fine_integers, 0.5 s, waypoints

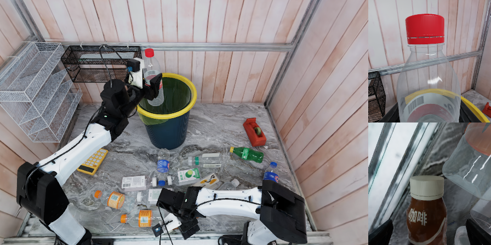R 87 -46 39, 5 16 -99, 86 49 13, 91. L 484 47 425, 87 -49 12, -49 -87 -1, 61. Camera -119 -50 874, 64 -2 -77, -2 -100 1
8703,-4616,3941,-15431,-26831,-2575,9080,48401,4739,42455,18007,-4775,20441,6055

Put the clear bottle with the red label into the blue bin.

8589,-4879,2553,-15549,-26751,-2382,9080,48256,4836,38059,18110,-4807,20368,3710
